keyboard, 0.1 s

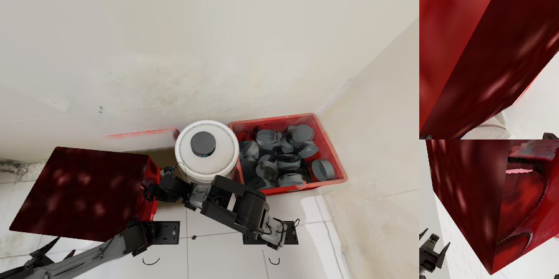R -242 727 89, -84 54 -2, 54 84 2, 92. L -572 745 -101, 9 65 76, -46 -65 61, 80. Camera 728, 0 90 44, 100 0 0

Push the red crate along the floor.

R> a1 f3 L> f4 s1
